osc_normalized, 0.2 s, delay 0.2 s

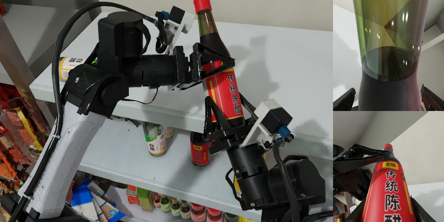R 163 -42 470, 79 33 51, 53 -79 -32, 60. L 208 -30 508, 27 -94 -19, -61 -32 73, 91. Camera -251 -21 867, 69 15 -71, 11 -99 -11

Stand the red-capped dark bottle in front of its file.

[0.002, -0.001, 0.009, -0.002, 0.007, 0.002, 0.59, -0.005, 0.002, -0.002, -0.003, 0.008, 0.006, 0.58]
